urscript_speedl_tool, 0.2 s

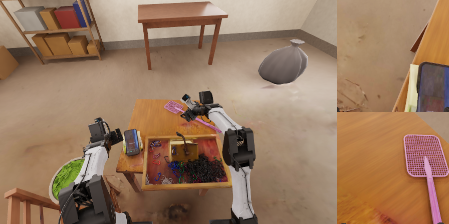R 100 686 633, -56 65 52, 63 -7 77, 79. L -323 673 442, -19 70 69, 92 -11 37, 94. Camera 827, -1 73 68, 100 1 0

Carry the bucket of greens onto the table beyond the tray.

speedl(in_tool([0.080, -0.069, 0.003, 0.13, 0.07, 0.03]), a=5) # right
rq_move(38) # right
speedl(in_tool([0.022, -0.077, -0.040, 0.00, 0.02, -0.15]), a=5) # left
rq_move(0) # left
